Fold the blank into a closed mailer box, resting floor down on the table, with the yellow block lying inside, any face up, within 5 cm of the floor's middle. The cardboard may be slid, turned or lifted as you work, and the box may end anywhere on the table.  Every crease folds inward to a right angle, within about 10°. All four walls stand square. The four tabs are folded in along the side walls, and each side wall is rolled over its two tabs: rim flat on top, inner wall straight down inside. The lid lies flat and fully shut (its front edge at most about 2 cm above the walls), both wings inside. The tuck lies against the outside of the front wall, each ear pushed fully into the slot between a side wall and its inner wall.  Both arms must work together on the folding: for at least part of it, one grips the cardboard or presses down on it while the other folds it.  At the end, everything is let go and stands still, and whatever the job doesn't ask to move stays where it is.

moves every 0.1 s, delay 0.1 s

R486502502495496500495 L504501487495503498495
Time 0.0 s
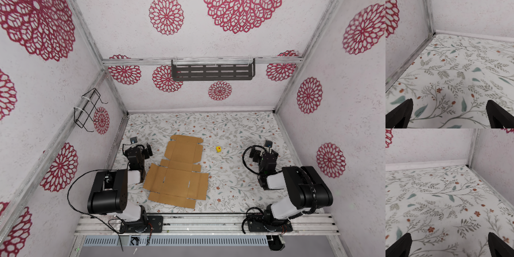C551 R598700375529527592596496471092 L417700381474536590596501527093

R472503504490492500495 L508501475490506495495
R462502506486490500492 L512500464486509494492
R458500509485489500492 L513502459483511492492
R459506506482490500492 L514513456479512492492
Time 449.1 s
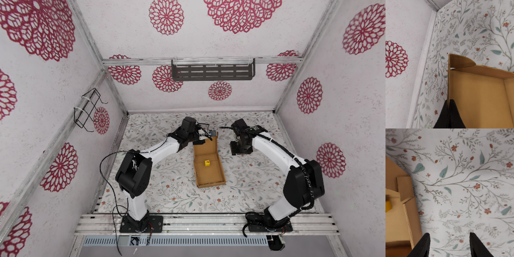C551 R557692362501597525600498507048 L518682389567555551511560421002

L493504500476501496500
L493503499476501496500
L494502499476500496500
L494501499475501496500
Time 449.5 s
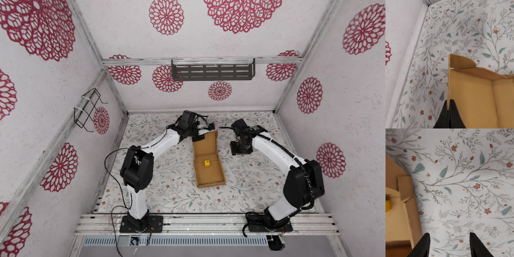C551 R557692362501597525600498507048 L518682390568563538513541410002

L494501498475501496500
L493502498475501496500
L493502497475500496500
L493502496475500495500
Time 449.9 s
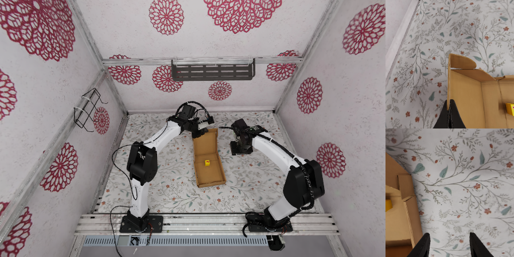C551 R557692362501597525600498507048 L518682392570567524514521403002

L493502496475500495500
L493502496474501495500
L494501496474501495500
L493502493480501496500
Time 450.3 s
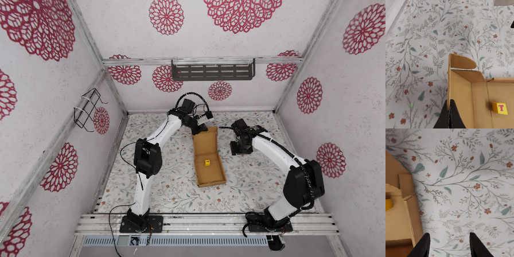C551 R557692362501597525600498507048 L518682394572569511515501401002

L492502490485500497500
L493501488490501498500
L494500490492501498500
L494500492493501498500
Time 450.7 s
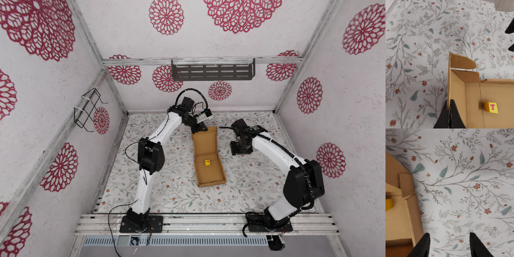C551 R557692362501597525600498507048 L518682394573568505515490402002

L495501493494501499500
L495501494495501499500
L495501496496501499500
L495502497496501498500
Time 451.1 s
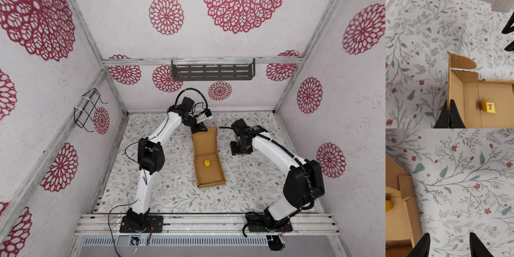C551 R557692362501597525600498507048 L518682392573568503515488402002

L495502497496501498500
L495502497496501498500
L495502497496501498500
L495502497496501498500
L495502497496501498500
L495501497496501498500
L496502498497500499500
L497502499
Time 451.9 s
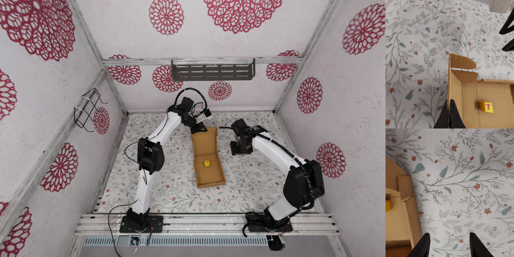C551 R557692362501597525600498507048 L517682392574568502515486402002

L498502499
L498502499
L498502499
L498502499
L498502499
L498502499
L498502499
L498502499
L498502499
L498502499499500500534
L498502499499500500534
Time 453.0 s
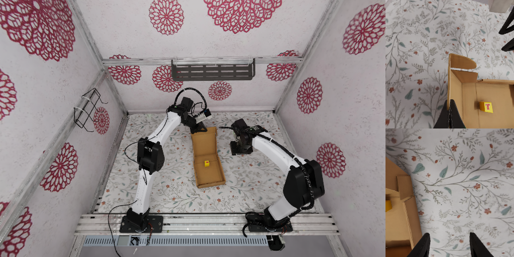C551 R557692362501597525600498507048 L517682392574567501515486402009

L498502499499500500520
L499502499
L499502499
L499502499
L494496499
L488490499
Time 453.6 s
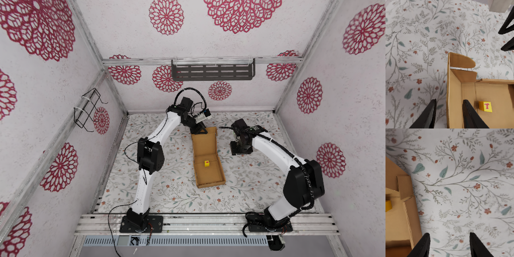C551 R557692362501597525600498507048 L517682392574567501515485402035

L483484500
L482477501
L482472500503501499500
L483472497
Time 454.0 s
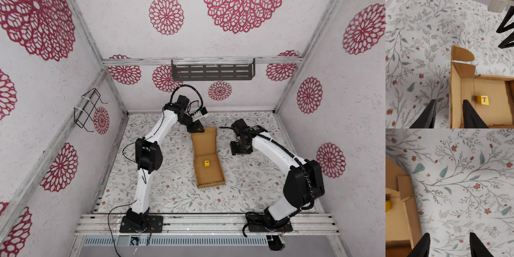C551 R557692362501597525600498507048 L512678392574568501516484403035

L483473496
L482473496
L483484485497495502500
L484494472494488505500
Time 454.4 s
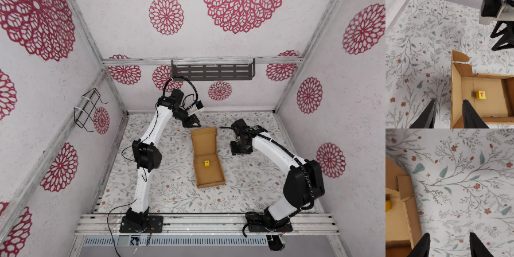C551 R557692362501597525600498507048 L506668393575566504517487402035

L485495463494482506500
L488473473505478505500
L490467478508475505500
L492472479507474506500
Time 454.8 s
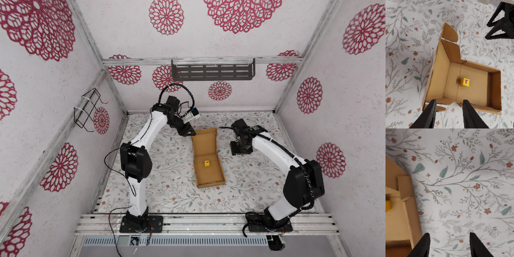C551 R557692362501597525600498507049 L499671380568573505533475409035

L494486483505473506508
L495496486503472507508
L496501488502472507505
L497500490503471507500
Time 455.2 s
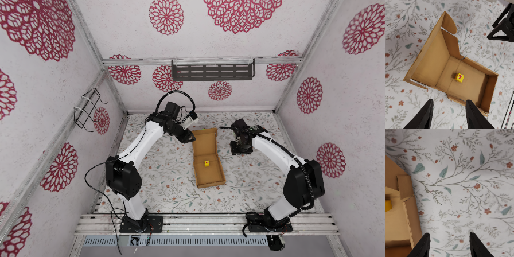C551 R557692362501597525600498507049 L497670370560578519555477419043

L496498490504471507500
L495497489504470506500
L494496489504470506500
L492497488504470506500
